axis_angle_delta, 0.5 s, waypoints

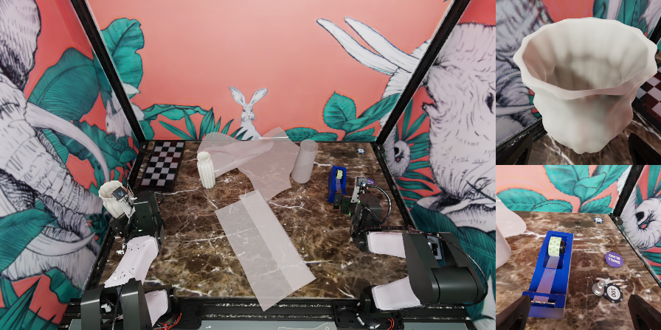R 376 -328 105, 91 -22 -35, -19 -97 13, 97. L 280 463 144, 53 73 -43, 80 -60 -3, 97. Camera -133 66 879, 64 0 -77, 0 -100 1

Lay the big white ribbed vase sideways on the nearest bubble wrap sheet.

left position: 2.8 3.0 0.7; rotation: 0.64 -0.75 -0.16 5.9; gripper: 9.7
